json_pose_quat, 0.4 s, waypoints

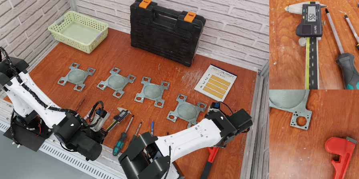R 198 -390 121, 42 9 -90, 19 -98 -1, 55. L 74 -17 58, 67 -22 -71, -20 -97 11, 16. Camera -236 -295 882, 55 25 -80, 42 -91 0
{"right": {"position": [0.198, -0.390, 0.121], "rotation": [0.024, -0.971, -0.094, -0.219], "gripper": 0.055}, "left": {"position": [0.074, -0.017, 0.058], "rotation": [0.091, 0.922, -0.075, 0.368], "gripper": 0.016}}

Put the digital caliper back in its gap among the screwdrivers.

{"right": {"position": [0.197, -0.396, 0.121], "rotation": [0.019, -0.973, -0.087, -0.213], "gripper": 0.056}, "left": {"position": [0.085, 0.008, 0.023], "rotation": [0.005, 0.908, -0.015, 0.418], "gripper": 0.000}}
